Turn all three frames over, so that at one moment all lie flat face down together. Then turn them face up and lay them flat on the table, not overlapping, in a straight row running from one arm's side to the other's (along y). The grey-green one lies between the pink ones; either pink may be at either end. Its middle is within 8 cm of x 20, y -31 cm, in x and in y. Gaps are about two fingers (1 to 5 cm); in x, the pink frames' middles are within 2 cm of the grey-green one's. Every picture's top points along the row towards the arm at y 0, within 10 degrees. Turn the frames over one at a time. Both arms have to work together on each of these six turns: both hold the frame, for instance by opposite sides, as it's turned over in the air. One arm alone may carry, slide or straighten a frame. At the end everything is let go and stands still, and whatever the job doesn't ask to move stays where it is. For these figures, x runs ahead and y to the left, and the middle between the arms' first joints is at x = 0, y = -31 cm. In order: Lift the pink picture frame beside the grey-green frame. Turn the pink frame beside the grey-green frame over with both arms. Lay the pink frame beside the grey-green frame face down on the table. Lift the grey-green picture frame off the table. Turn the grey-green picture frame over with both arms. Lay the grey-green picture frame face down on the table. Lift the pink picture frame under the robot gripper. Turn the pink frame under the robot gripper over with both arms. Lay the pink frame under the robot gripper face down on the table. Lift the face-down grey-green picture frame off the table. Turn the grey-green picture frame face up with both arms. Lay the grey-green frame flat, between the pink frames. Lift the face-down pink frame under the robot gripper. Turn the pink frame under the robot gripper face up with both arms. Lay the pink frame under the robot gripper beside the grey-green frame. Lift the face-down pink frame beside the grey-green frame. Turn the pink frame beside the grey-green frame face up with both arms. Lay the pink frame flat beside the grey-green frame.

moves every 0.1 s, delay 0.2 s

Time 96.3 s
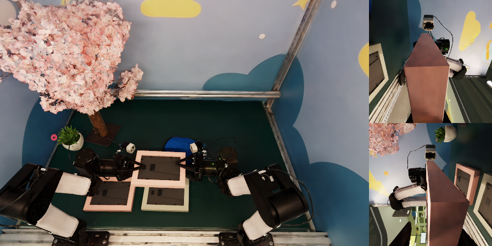C550 R492672339400501504500600496062 L461671339600500497501400504019

R534498503504510501500
R535502503503511500500
R531504501502509500500
R519495499511504496500
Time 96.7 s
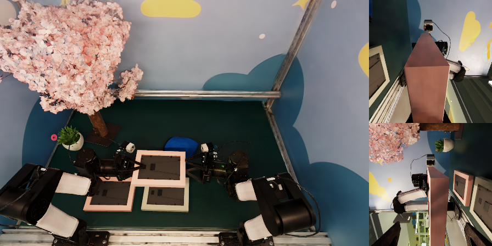C550 R503672341401500516499600495084 L461671339600501498501400502019

R506488496518498492500
R501481494524494488500
R500479496525493486500
R497484497521492484500
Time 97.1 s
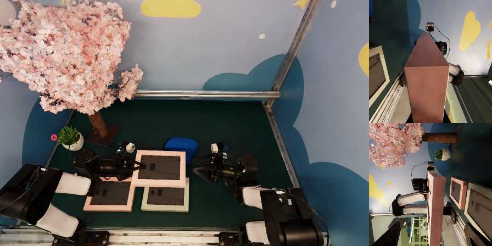C550 R509667341402502522504599510084 L461671339600501498501400502019

R495489497518491483500
R490494498517490483472
R486497498517489482472
R482504499517488482485
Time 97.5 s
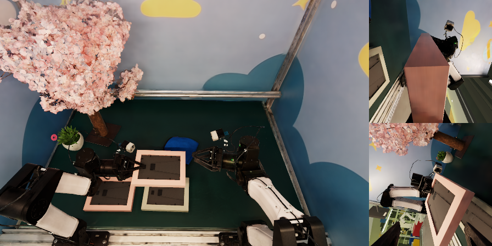C550 R508658343402510518515593533077 L461670339600500498500400501019

R481507502518487482500
R480509503519486483500
R480508503520486484500
R480508503521485484500
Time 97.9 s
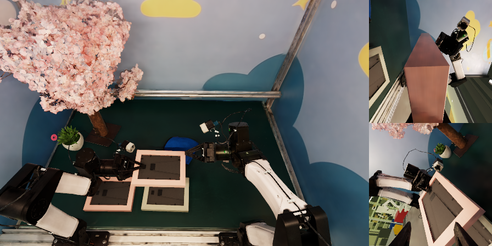C550 R501656346403525508525581553056 L461670339600500498500400501019

R481508504522484485500
R481508505522484485500
R481509505522484485500
R481509504521483486500
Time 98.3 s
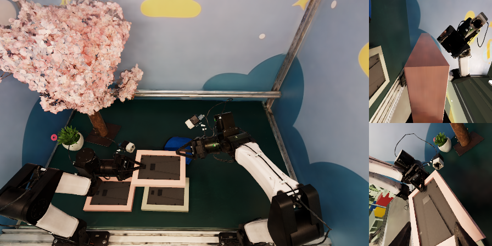C550 R494656348407536501526566570056 L461670339600500498500400501019

R481508505521483486500
R482509505521483486500
R482510505521483486500
R490509502515488489500
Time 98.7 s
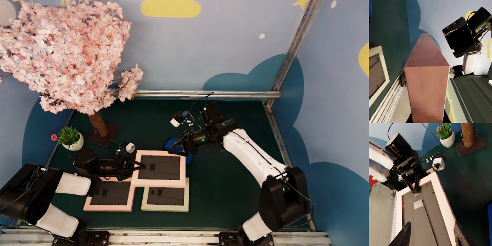C550 R485658352414550495521544587056 L461671339600500498500400502019

R491510502514489490500
R493511501513490491500
R490509503513489492500
R493507501509491493500
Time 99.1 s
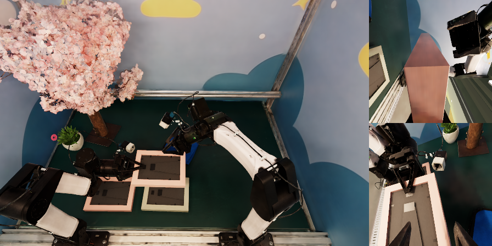C550 R482659354419559494515529594056 L461671339600500498500400502019

R495508500508493494500
R497509498508493494500
R496510496508493494500
R495510497508492494500
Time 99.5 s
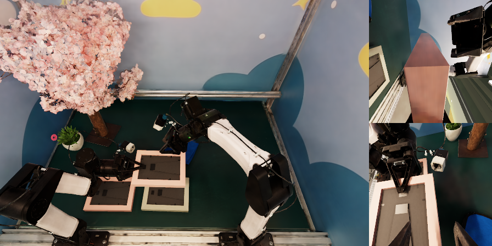C550 R479661355423564495509518598056 L461671339600500498500400502019

R495510498508492494500
R497508499506494495500
R499505498504496496500
R500503498502497498500
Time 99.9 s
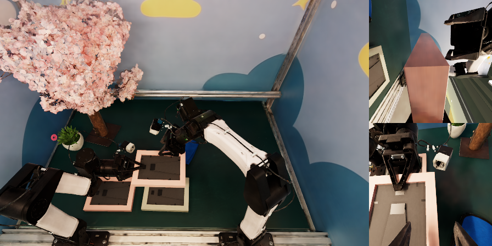C550 R477663355427568496505510599056 L461671339600500498500400502019

R500502497501497499500
R500501497500497499500
R500501497
R500501497
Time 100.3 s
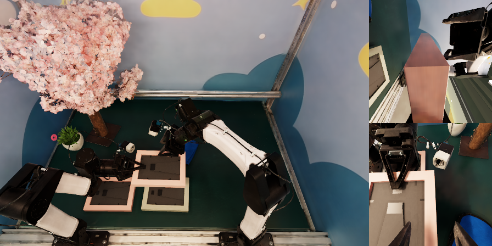C550 R477664355428570497504507600056 L461671339600500498500400502019

R499501497
R499501498
hold
hold
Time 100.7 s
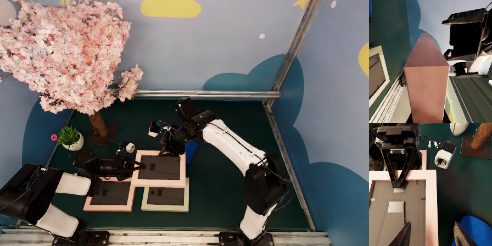C550 R477664354429570496502507600056 L461671339600500498500400502019

hold
hold
R500505499500499501495
R499511498500499501495
R501516498
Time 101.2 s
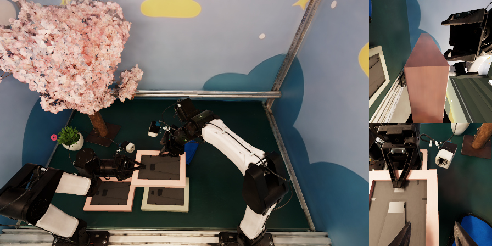C550 R477665354429571496501507600055 L461671339600500498500400502019

R502520498
R502518499
R502513501
R501508501
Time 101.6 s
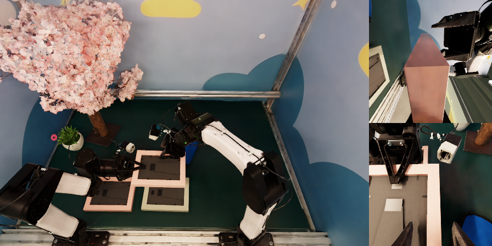C550 R478669353430571494501508600052 L461671339600500498500400502019

R501505501
R501504500
R502504500
R503504500
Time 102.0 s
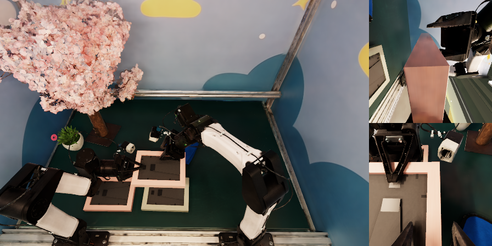C550 R477671353429570494500508600052 L461671339600501498501400502019

R503504499500500500460
R503502499500500499460 L500498500
R503501501501501499468 L500497500
R503501500500501498480 L500497501503500499490
